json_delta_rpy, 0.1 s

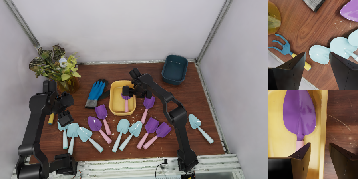R 410 -48 54, 13 24 -96, 0 -97 -24, 29. L 268 338 175, 30 4 -95, -80 -53 -27, 37. Camera -111 -21 967, 53 -3 -84, -3 -100 1

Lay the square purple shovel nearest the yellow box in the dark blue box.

{"right": {"position": {"x": -0.9, "y": -0.9, "z": 4.2}, "rotation": {"roll": -0.2, "pitch": 0.1, "yaw": -0.1}}}
